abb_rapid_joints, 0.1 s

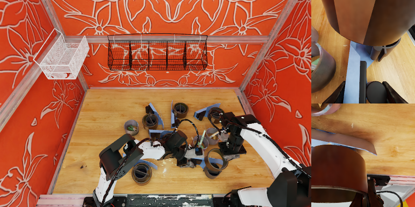R joints 11 79 65 -87 -1 6, 172 -267 131, -19 -2 -98, 9 -100 1, 6. L joints -56 113 61 5 33 30, 194 -130 42, -11 -78 -62, -99 14 0, 53. Camera -126 68 894, 64 0 -77, 0 -100 0
T_ROB_R: MoveAbsJ [11.1,78.6,65.3,-87.4,-0.5,6.0], vmax, fine, tool0;
T_ROB_R: g_MoveTo 6.3;
T_ROB_L: MoveAbsJ [-55.5,113.0,60.6,5.0,32.6,30.2], vmax, fine, tool0;
T_ROB_L: g_MoveTo 53.0;

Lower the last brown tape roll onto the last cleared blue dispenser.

T_ROB_R: MoveAbsJ [12.0,81.2,62.7,-90.4,-1.4,6.8], vmax, fine, tool0;
T_ROB_R: g_MoveTo 0.0;
T_ROB_L: g_MoveTo 13.0;
